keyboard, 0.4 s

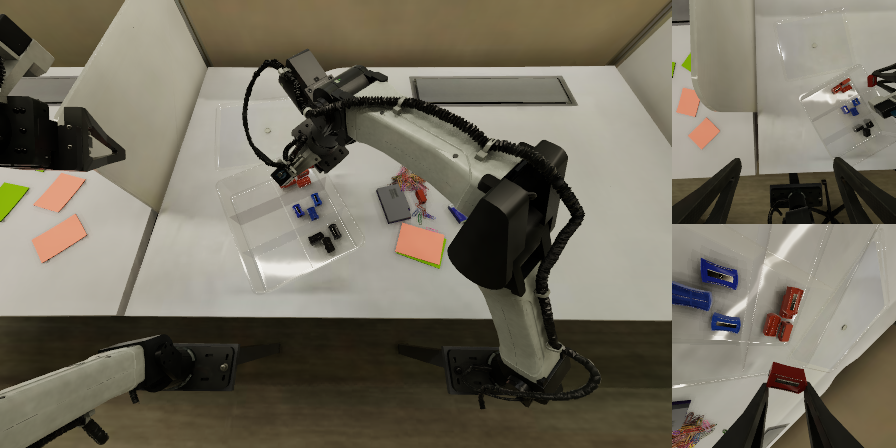R -53 448 370, -25 90 36, -66 -43 62, 36. L -340 257 222, 3 89 46, 100 -1 -4, 94. Camera 554, -1 91 41, 100 1 0

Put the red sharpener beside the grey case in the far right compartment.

R> a20 f38 w5 k1 q1 l2 x13
